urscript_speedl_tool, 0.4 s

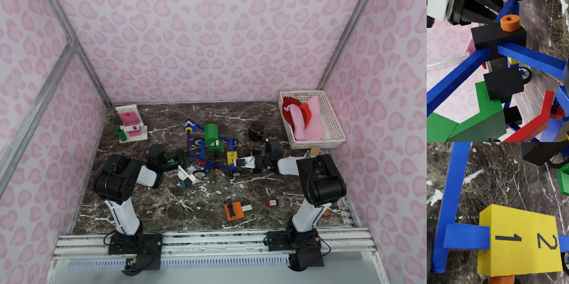R 126 940 518, -71 61 35, -1 -51 86, 16. L -70 875 505, 91 17 37, -21 97 8, 0. Camera 986, 0 83 55, 100 0 0

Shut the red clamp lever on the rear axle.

speedl(in_tool([0.000, 0.000, 0.000, 0.00, 0.00, 0.00]), a=5) # right
rq_move(255) # right
speedl(in_tool([-0.007, 0.032, -0.015, 0.01, 0.06, -0.10]), a=5) # left
rq_move(255) # left
